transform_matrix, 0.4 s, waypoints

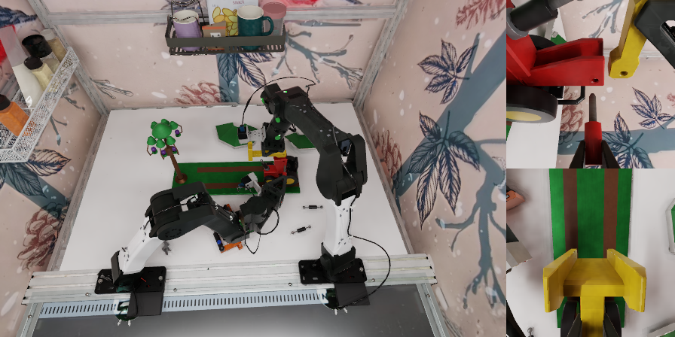R 358 -117 160, 1 27 -96, 100 -2 0, 16. L 272 -172 121, 81 -58 0, 0 -1 100, 13. Camera -193 -48 893, 55 -3 -83, -4 -100 0
right matrix: 0.017 1.000 0.006 0.358 0.962 -0.018 0.272 -0.117 0.272 0.001 -0.962 0.160; gripper: 0.016
left matrix: 0.579 -0.002 0.815 0.272 0.815 -0.008 -0.579 -0.172 0.007 1.000 -0.003 0.121; gripper: 0.013

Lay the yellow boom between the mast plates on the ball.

right matrix: 0.024 1.000 -0.013 0.358 0.965 -0.019 0.262 -0.117 0.262 -0.019 -0.965 0.151; gripper: 0.000
left matrix: 0.580 -0.002 0.815 0.272 0.815 -0.008 -0.580 -0.173 0.007 1.000 -0.003 0.121; gripper: 0.000
